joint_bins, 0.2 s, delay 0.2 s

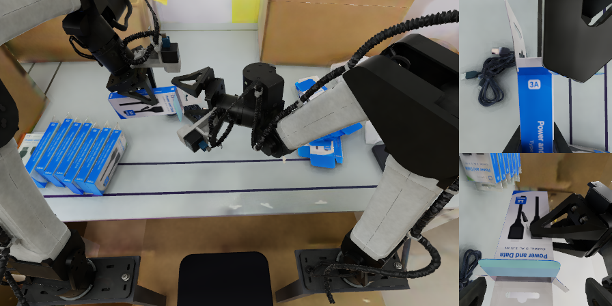R joints 34 103 40 56 -31 -96, 329 68 158, 40 91 -11, 1 12 99, 93. L joints -9 107 95 -76 24 80, 343 138 153, -3 -41 -91, -100 0 3, 22. Camera -75 -8 554, 55 -4 -83, -4 -100 2

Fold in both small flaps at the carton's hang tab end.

128 128 128 128 127 128 255 128 128 128 128 128 128 52
